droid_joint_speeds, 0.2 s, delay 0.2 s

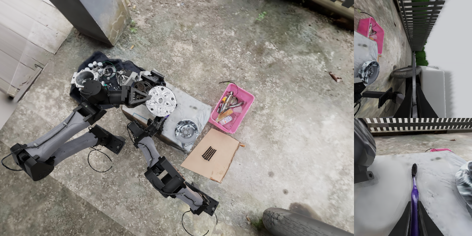R joints 73 136 89 -27 61 72, 275 86 258, 87 -15 -47, -16 -99 2, 14. L joints -8 56 37 16 50 -88, 285 142 547, 53 -85 -5, 3 -4 100, 7. Camera 188 -55 1119, 15 9 -98, 52 -86 0

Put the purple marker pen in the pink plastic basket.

[-0.11, -1.07, -1.27, 1.07, -0.19, -1.00, 1.00, 0.00, 0.00, 0.00, 0.00, 0.00, 0.00, 1.00]
